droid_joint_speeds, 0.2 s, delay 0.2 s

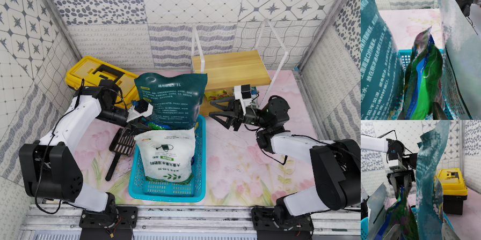R joints 16 85 35 65 -63 20, 292 -62 266, 17 98 10, 98 -15 -13, 49. L joints -5 86 71 -73 59 90, 250 143 215, -6 -86 -50, -100 7 0, 27. Camera -127 25 842, 55 3 -84, 2 -100 -3

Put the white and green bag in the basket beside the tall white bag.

[-0.28, -0.17, -0.24, -0.51, 0.01, -1.08, 0.45, 0.00, 0.00, 0.00, 0.00, 0.00, 0.00, 0.76]
